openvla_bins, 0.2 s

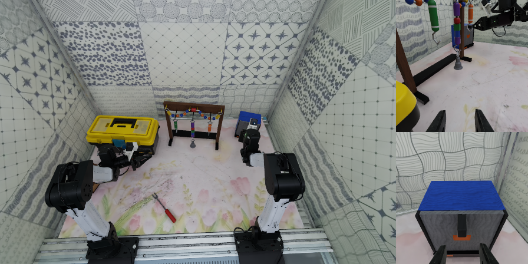R 290 -12 962, 25 -55 80, 97 21 -16, 34. L -252 112 861, 90 -26 35, 43 70 -58, 31. Camera 876, 2 -64 -77

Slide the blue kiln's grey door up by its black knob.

128 128 130 128 128 128 100 128 128 128 128 128 128 92
